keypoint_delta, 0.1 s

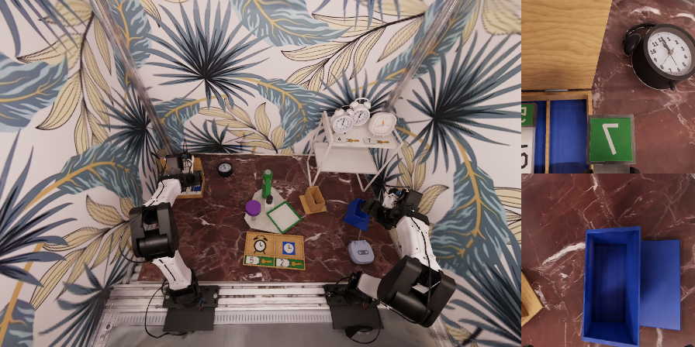R 491 746 388, -1 82 57, 84 32 -45, 84. L -286 760 568, 16 73 66, 98 -20 -1, 20. Camera 887, 2 79 62, 100 -3 0

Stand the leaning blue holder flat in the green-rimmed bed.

R507520513488496501489509493 L484546518465519488491505490
